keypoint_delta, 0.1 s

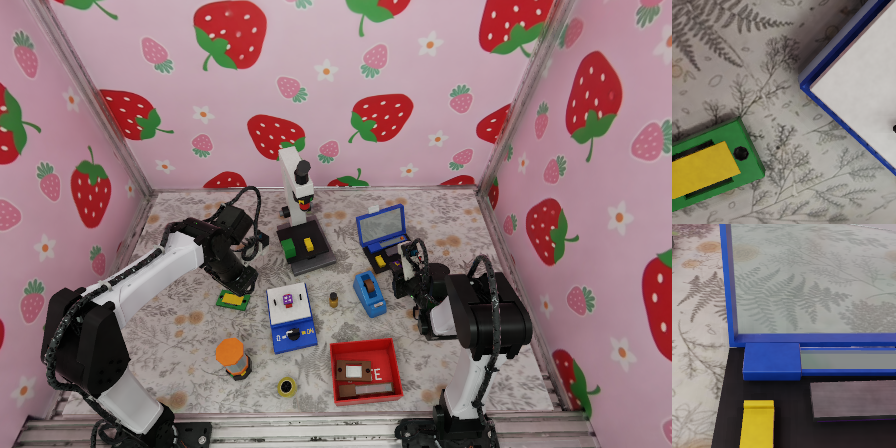R 162 826 545, -36 34 87, 92 0 38, 23. L -229 760 444, 10 98 15, 82 0 -57, 42. Camera 884, 0 77 64, 100 1 0

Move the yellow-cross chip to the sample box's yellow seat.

R501503498503502499492502496 L500500500496500503503500497
